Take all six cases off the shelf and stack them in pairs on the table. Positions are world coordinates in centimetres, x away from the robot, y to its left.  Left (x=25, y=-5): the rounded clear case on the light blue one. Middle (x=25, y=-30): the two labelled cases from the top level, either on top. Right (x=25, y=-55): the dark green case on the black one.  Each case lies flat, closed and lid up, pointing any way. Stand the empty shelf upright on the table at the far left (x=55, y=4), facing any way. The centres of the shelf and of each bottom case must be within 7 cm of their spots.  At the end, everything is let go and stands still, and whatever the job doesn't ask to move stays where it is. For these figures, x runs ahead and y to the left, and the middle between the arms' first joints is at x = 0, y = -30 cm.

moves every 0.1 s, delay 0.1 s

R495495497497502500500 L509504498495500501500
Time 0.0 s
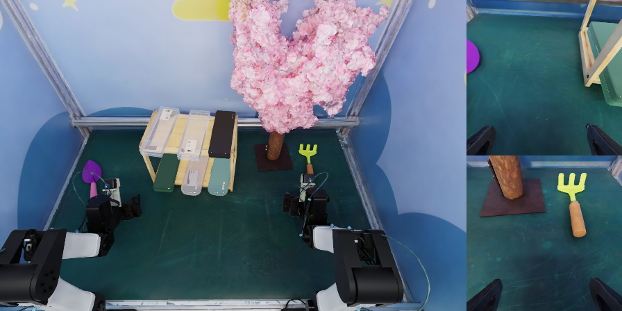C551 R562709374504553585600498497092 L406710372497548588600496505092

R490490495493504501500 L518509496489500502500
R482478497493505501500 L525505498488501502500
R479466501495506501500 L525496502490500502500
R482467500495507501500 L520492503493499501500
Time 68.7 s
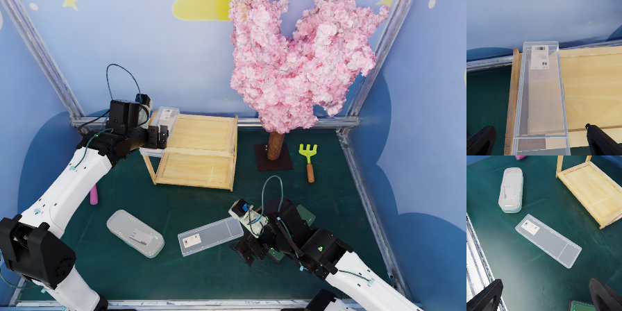C551 R506673323438566541556501583091 L439654398512562578599500484091

hold
hold
L502505507501501500500
L503509514
L503513517
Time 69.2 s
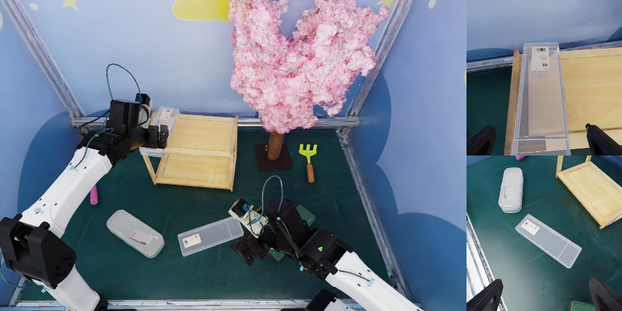C551 R506673323438566541556501583091 L439654399512561578599500484091

L503515516
L502511512
L502508509
L502507507
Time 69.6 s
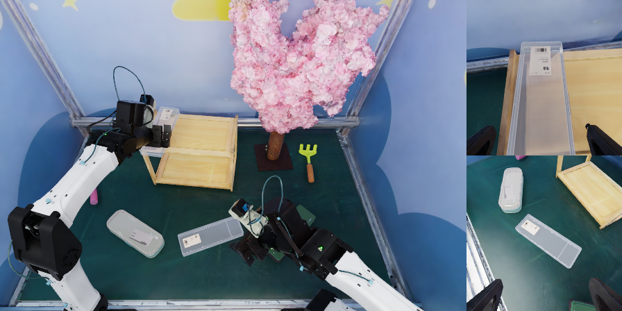C551 R506673323438566541556501583091 L439659404512561578599500485091

L502509506
L503512505
L503513505
L502515503
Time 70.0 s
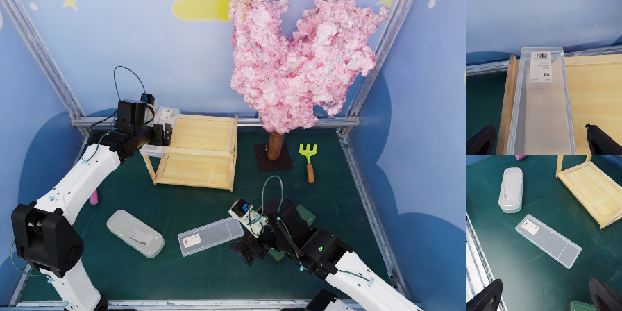C551 R506673323438566541556501583091 L440659406512560579599500485091

L501516501497502501500
L501513500497502501500
L501512498497502501500
L501511498497502501500
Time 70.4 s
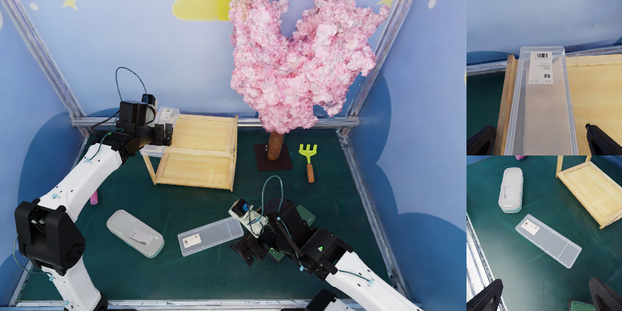C551 R506673323438566541556501583091 L440661407512560579599500485091

L501509497
L501509497
L501509497
L501509497
L501508497
L501506498
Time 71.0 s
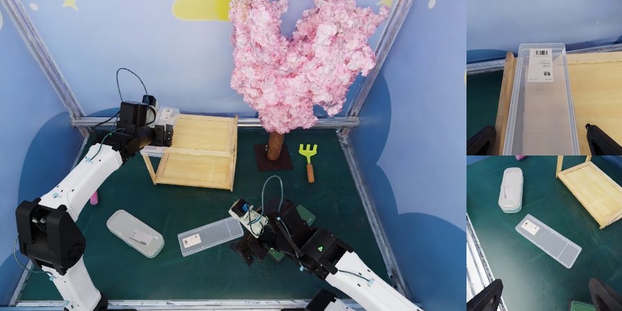C551 R506673323438566541556501583091 L440662407512561578599500485091

L500503499
L500502499
L500502499
L500502499
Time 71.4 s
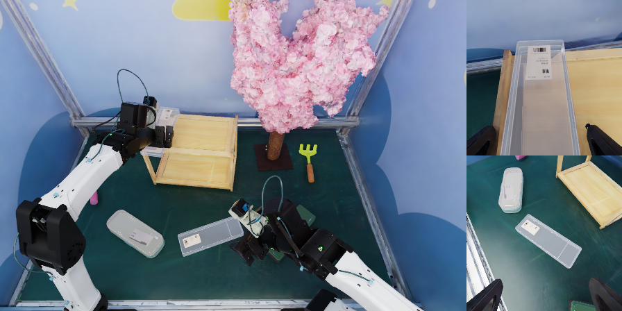C551 R506673323438566541556501583091 L440663407513561578599501484091

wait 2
L500501500500499500460
L500501500500499500460
L500501500500499500460
L500501500500500500460
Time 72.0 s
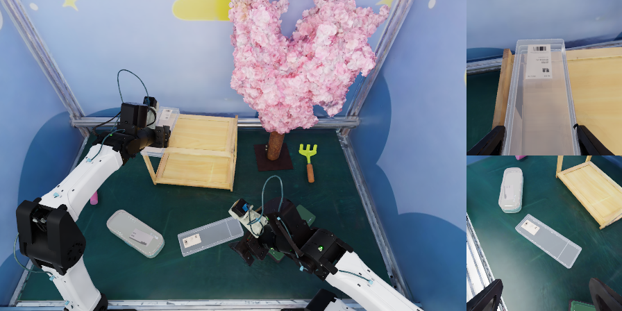C551 R506673323438566541556501583091 L440663407512562578599501484070

L501500500500500500460
L501500499500500500460
L507493492498503500490
L513485484497507500490
L521480475498512500490
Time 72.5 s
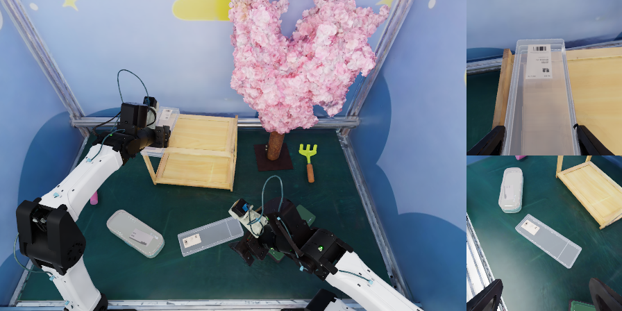C551 R506673323438566541556501583091 L440663407512562578599501484070

L529476466499517500490
L534474457501520499490
L533472452502521499490
L526471451504520498490
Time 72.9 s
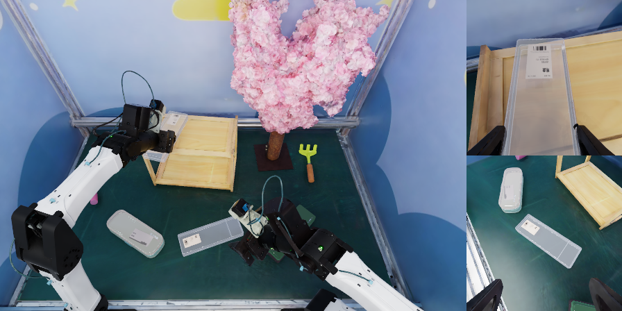C551 R506673323438566541556501583091 L447662399521565573596500471070

L522469453505519498490
L520469454506518498490
L520468454506518498490
L520470454506519497490
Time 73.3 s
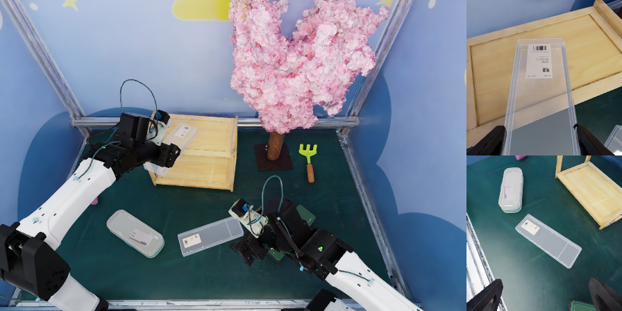C551 R506673323438566541556501583091 L453660385534567567590499456070

L519473453506519497490
L520476453507519497490
L521478453507519497490
L523482455508520496490
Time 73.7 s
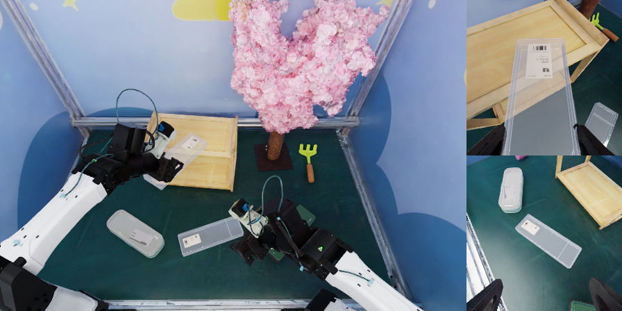C551 R506673323438566541556501583091 L458659371545566560581499441070

L523486458508520496490
L523495462508519495490
L525500468510519494490
L524505473510518494490
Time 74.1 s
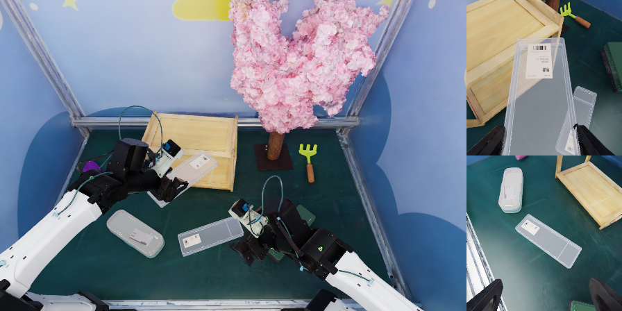C551 R506673323438566541556501583091 L463663358555566551570498428070

L525508478510517494490
L524505484511516493490
L524503487512515492490
L524503489512514492490
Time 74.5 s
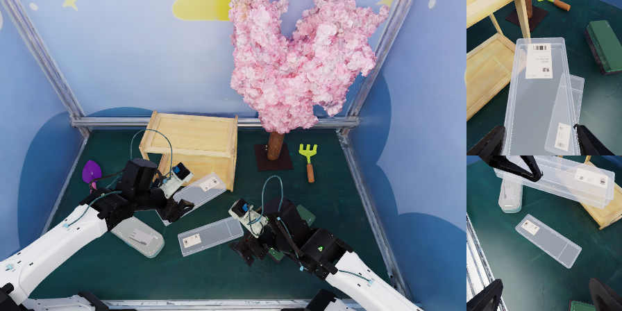C551 R506673323438566541556501583091 L468676350561568541559497419070

L525504491513513491490
L525505493512513491490
L524508494512513491490
L524510496511512492490
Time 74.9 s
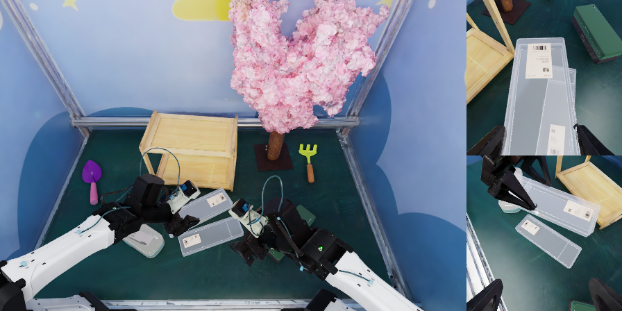C551 R506673323438566541556501583091 L472687344566566536549497413070

L524514496510512492490
L522512496509511493490
L520508497508510493490
L518503499508508493490
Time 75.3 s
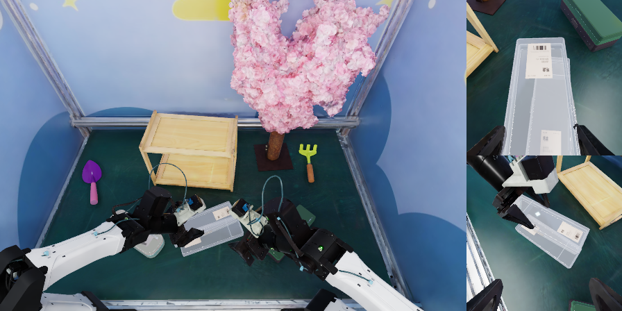C551 R506673323438566541556501583091 L475700341569566530542498409070

L517501500508507493490
L515499501507506493490
L514498501507506493490
L513495502506505493490
